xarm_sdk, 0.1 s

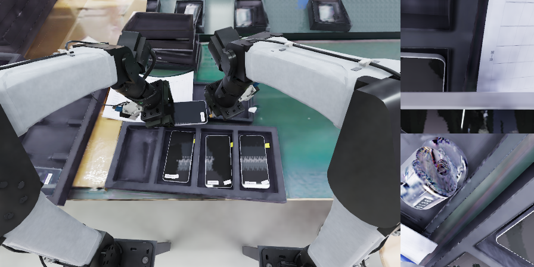R 372 -14 90, 12 26 -96, -81 -53 -25, 11. L 367 116 94, 18 -38 -91, 98 12 14, 76. Camera 50 2 551, 48 4 -88, 4 -100 -3
right.set_servo_cartesian([371.6, -14.4, 89.5, -165.3, 8.6, -54.9])
right.set_gripper_position(100)
left.set_servo_cartesian([366.7, 115.5, 94.0, 171.1, 23.0, 93.7])
left.set_gripper_position(698)

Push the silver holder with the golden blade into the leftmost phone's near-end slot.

right.set_servo_cartesian([370.8, -11.6, 90.5, -165.3, 8.5, -54.5])
right.set_gripper_position(0)
left.set_servo_cartesian([366.7, 115.6, 94.0, 171.1, 23.0, 93.7])
left.set_gripper_position(550)
